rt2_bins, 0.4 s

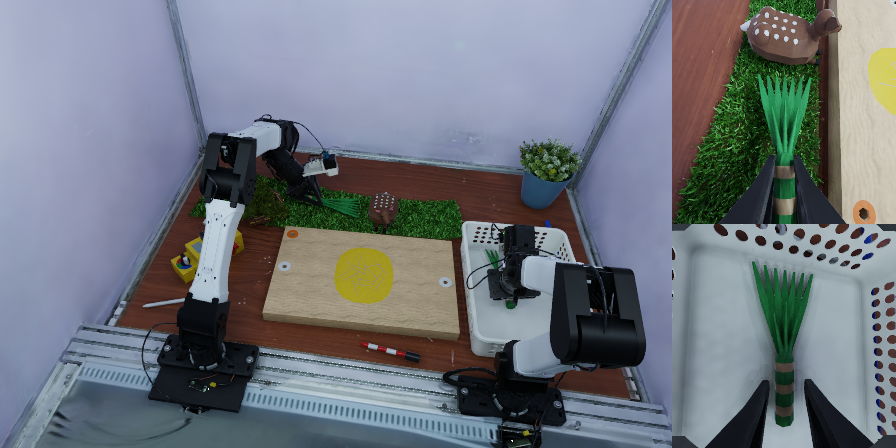R 260 -330 33, 50 -20 -84, 3 -97 25, 40. L 460 156 62, -1 -62 -78, -98 -13 12, 20. Camera -440 -13 882, 70 9 -71, 15 -99 1

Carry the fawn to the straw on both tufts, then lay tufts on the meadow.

0 130 126 121 128 128 128 147 128 128 128 128 128 128 255
